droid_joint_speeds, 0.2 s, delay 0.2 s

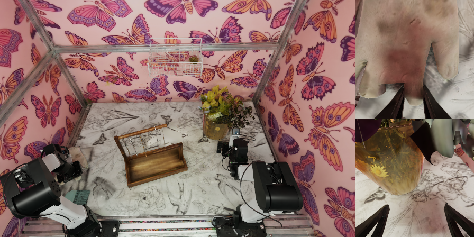R joints 0 89 21 39 3 1, 374 -322 78, 88 -8 -47, -9 -100 -1, 95. L joints 35 92 44 -30 1 7, 240 463 14, 18 9 -98, 47 -88 0, 32. Camera -121 -51 885, 63 0 -77, -2 -100 -1

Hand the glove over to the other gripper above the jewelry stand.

[0.25, -0.39, 0.01, -0.43, 0.20, 0.24, 0.01, -0.08, -0.41, -0.04, -0.24, 0.01, -0.02, 1.00]
